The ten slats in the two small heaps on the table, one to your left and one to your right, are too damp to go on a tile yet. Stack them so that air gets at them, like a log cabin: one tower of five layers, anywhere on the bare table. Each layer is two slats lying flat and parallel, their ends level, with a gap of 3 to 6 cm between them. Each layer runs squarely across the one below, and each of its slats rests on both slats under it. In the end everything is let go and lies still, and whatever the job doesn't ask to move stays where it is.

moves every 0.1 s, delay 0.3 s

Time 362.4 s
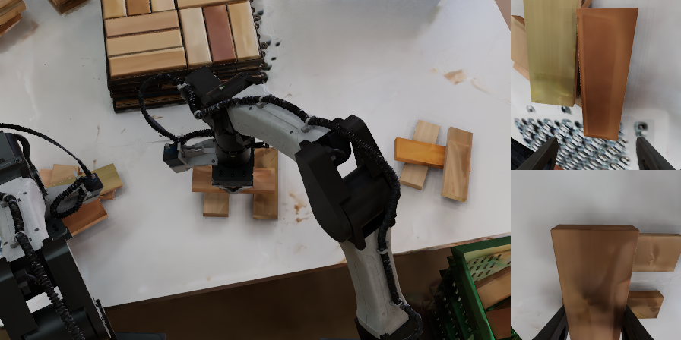C559 R496763406497600505501495600044 L414763383490596524553526419069

R509517490496500497490 L500515498493501495500
R509514490496500497490 L500511497495500496500
R508510492497500497490 L498504499497500497500
R508509492497500498490 L498502500
R507508492497500498490 L498501500
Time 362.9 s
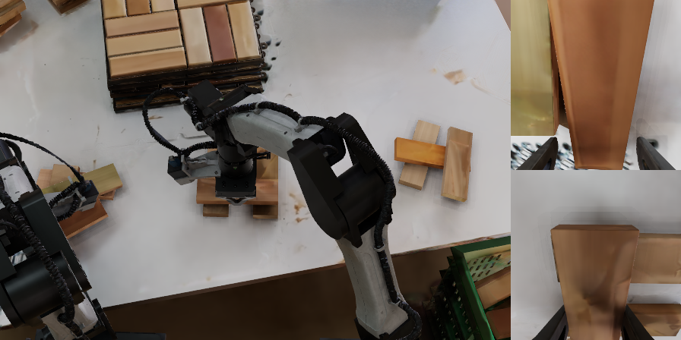C559 R497769403500600502501498600045 L414771382496599516553515417069

R507508492497501498490
R507507493497501498490
R507507493497501498490
R506506494
R504504496
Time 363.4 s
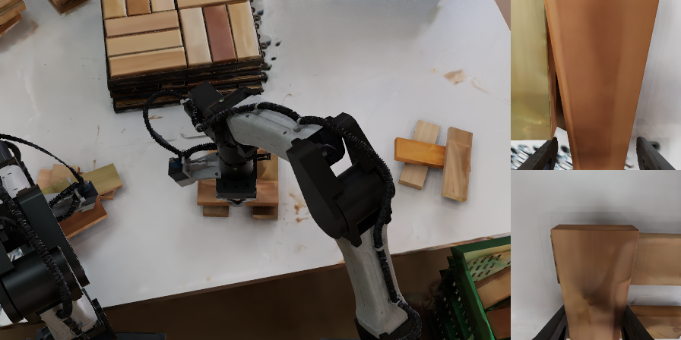C559 R498769403500600501500499600045 L413772382497599516553515417069

R503502498 L502500498
R502501499 L503501497
L503501497
L502501497
L501500498
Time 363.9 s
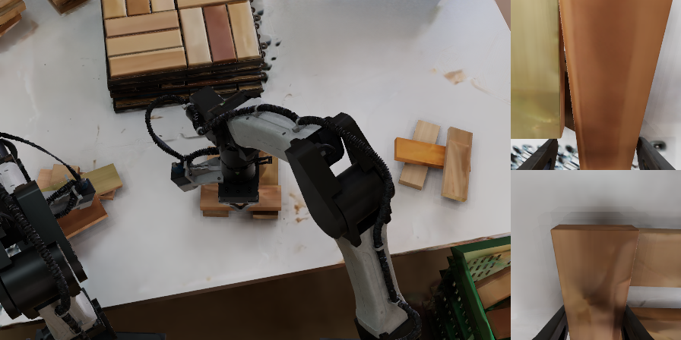C559 R499771402502600499500501600045 L413772383497599516553515417069

hold
hold
hold
hold
R500500499500500500527 L500500501501500500460
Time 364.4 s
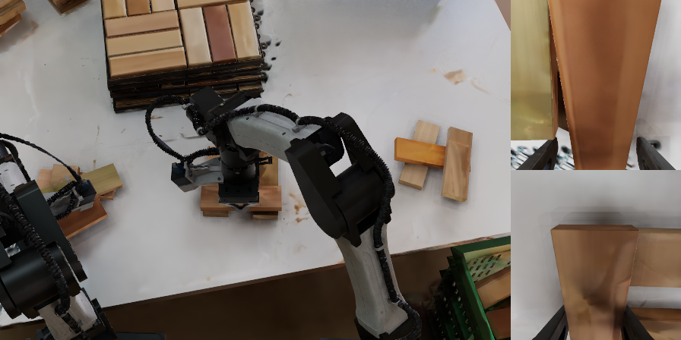C559 R499771402502600499500501600045 L413772382498599515553513416069

R500500499500500500527 L500500500501500500460
R500500500500500500524 L500500500500500500460
R500499500 L500500500500500500460
L500500501501500500460
L500500501501500500460
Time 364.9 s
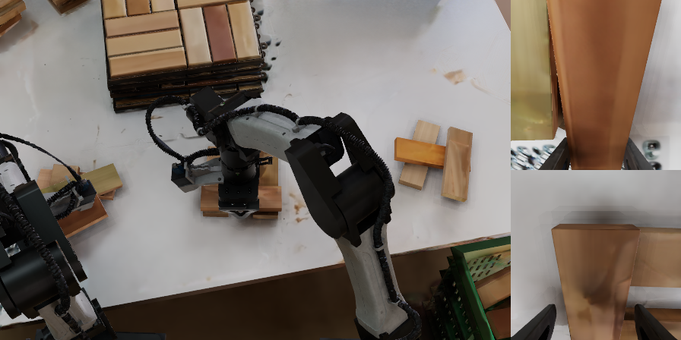C559 R499771401502600499500501600070 L413772382498599515553513416045

hold
R500489500 L500493500
R500479500 L500485500
R500461500 L499472500
R499443502 L499459501
R507434503501504502500 L506455504501502501490
R519432501501509502500 L516458504499503500490
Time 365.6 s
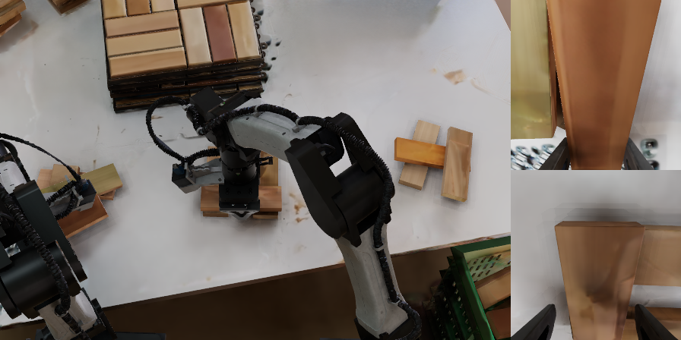C559 R499770401503600497500503600070 L413770382499599514553512416045

R543442499499520503500 L535470509496507499490
R562453501498529504500 L549478514494509499490
R577468502497538506500 L559487520494510500490
R583481500496542508500 L560493524493508501490
R583490499496544509500 L560500527493508502490
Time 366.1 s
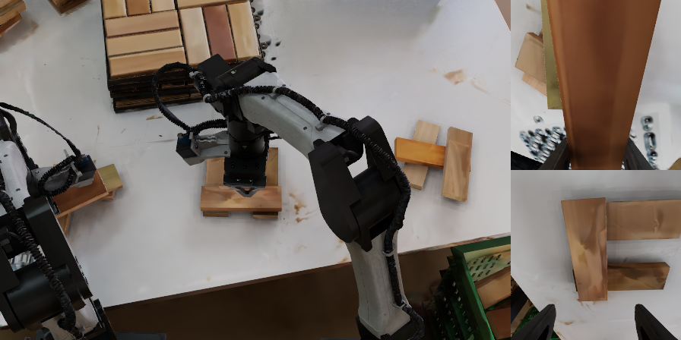C559 R508751405501600499516500599070 L420755388500599516545514412045

R580492502498545510500 L559503529493507503490
R577492505502545511500 L558503531494507505490
R576492508505545511500 L558503533495507505490
R575493512507545511500 L558505533496508505490
R575494516510544510500 L558507532496508505490
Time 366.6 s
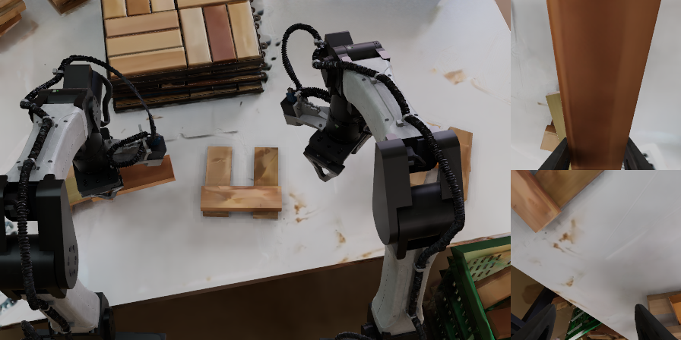C559 R547750406494600495570508571070 L448754401505600508524507403045

R575496518511543509500 L557508530496509506490
R575499521511543508500 L557508530496510506490
R568501523510539507500 L551507526496509506490
R563500526511536505500 L545507521496509506490
R547496525511527504500 L530506512496506506490
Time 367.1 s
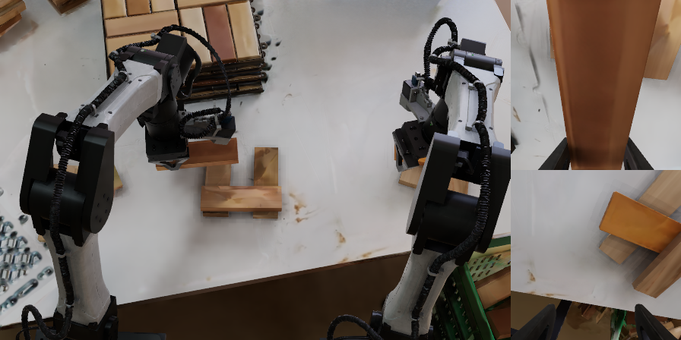C559 R582751407486599506598513517070 L474757416504600504507503400045

R534493522511520502500 L519505505496504507490
R519492520509511502500 L507504498496502507490
R509491518508505501500 L501503496497500506490
R505492517507502501500 L498504494498500506490
R504492515507501501500 L498504494498500505490
